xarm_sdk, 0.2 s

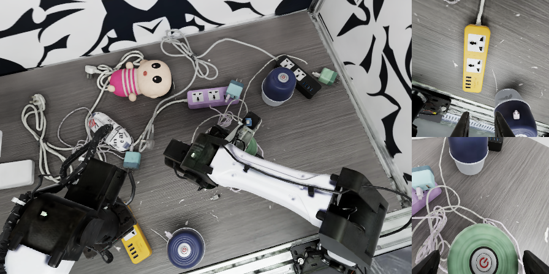R 310 -146 119, 39 -60 -70, -81 -59 5, 88. L 188 173 164, -5 0 -100, 40 -92 -2, 28. Camera 147 -4 772, 30 -9 -95, -26 -96 1
right.set_servo_cartesian([309.6, -146.5, 118.6, 176.1, -45.3, -51.3])
right.set_gripper_position(838)
left.set_servo_cartesian([188.0, 173.1, 164.4, -178.8, 2.6, 23.8])
left.set_gripper_position(262)

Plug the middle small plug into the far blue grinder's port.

right.set_servo_cartesian([305.9, -137.7, 151.0, 178.9, -45.1, -54.0])
right.set_gripper_position(850)
left.set_servo_cartesian([193.6, 144.4, 158.4, -179.8, 1.5, 10.4])
left.set_gripper_position(264)
